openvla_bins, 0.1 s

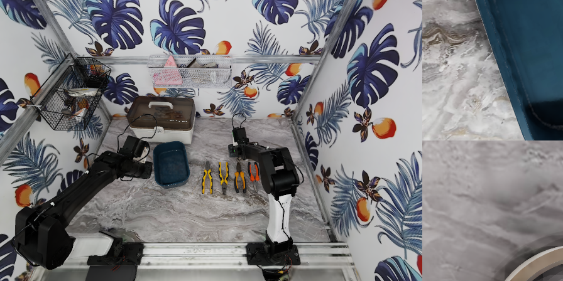R 133 54 1060, -7 6 100, 99 -9 7, 32. L -282 134 839, 3 27 96, 100 7 -5, 25. Camera 882, 0 -62 -79

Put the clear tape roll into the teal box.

128 128 128 128 128 128 87 117 127 127 132 130 128 68
